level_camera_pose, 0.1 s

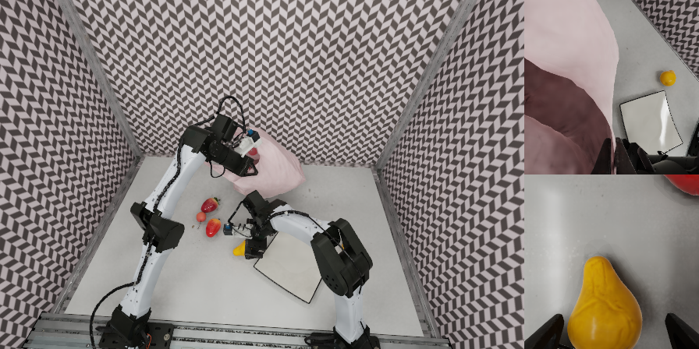R -28 835 406, -35 94 2, 2 -1 100, 90. L -12 621 559, 66 73 18, 60 -36 -72, 3. Camera 881, 2 75 66, 100 -2 0
R493709351465594502502499600090 L497655390566573518560464428003

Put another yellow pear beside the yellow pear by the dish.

R493713350468595499502502600087 L497655390566573518560464428000
